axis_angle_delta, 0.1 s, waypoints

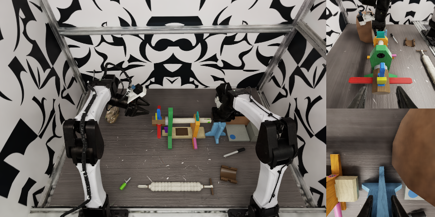R 431 -222 100, 23 1 -97, 2 -100 -1, 25. L 402 135 237, 1 -90 -43, -100 -1 0, 43. Camera -126 59 882, 63 0 -78, 0 -100 0

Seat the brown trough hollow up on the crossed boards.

right position: 0.1 -0.1 4.2; rotation: -0.34 0.77 -0.55 0.9; gripper: 2.6
left position: 0.0 -0.1 0.0; rotation: -0.48 -0.05 -0.87 0.4; gripper: 4.4
